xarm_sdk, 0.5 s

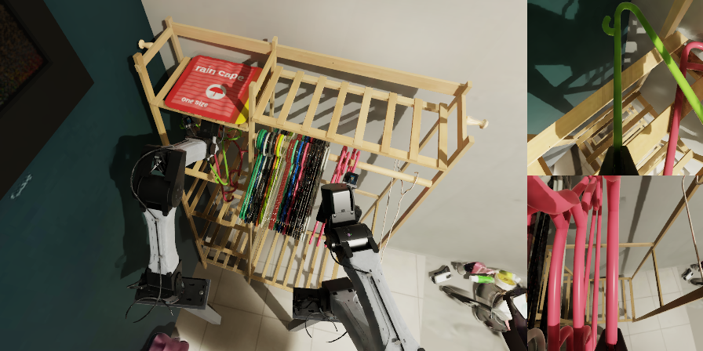R 244 -232 181, 68 -23 -70, -29 -96 2, 5. L 506 251 45, 54 40 -74, 61 -79 1, 7. Camera -121 -35 921, 51 3 -86, 8 -100 1
right.set_servo_cartesian([244.1, -232.3, 180.5, 178.1, -45.8, -15.8])
right.set_gripper_position(41)
left.set_servo_cartesian([505.8, 250.8, 44.9, 179.0, -42.4, 38.3])
left.set_gripper_position(59)

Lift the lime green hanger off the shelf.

right.set_servo_cartesian([243.7, -225.5, 168.8, 179.3, -45.0, -15.1])
right.set_gripper_position(0)
left.set_servo_cartesian([503.5, 248.2, 62.0, 177.8, -43.8, 39.7])
left.set_gripper_position(0)
